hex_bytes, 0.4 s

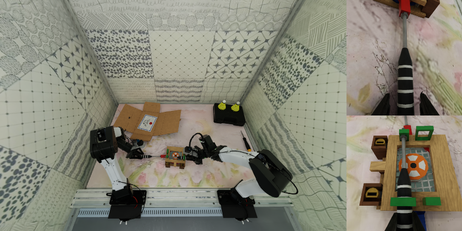R 99 811 306, -73 68 4, 7 1 100, 18. L -215 838 330, 75 62 -25, -6 -32 -95, 35. Camera 859, 0 77 63, 100 0 0

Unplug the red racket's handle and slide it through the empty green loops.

800800800800800800FB07F28028037F27F6804A35
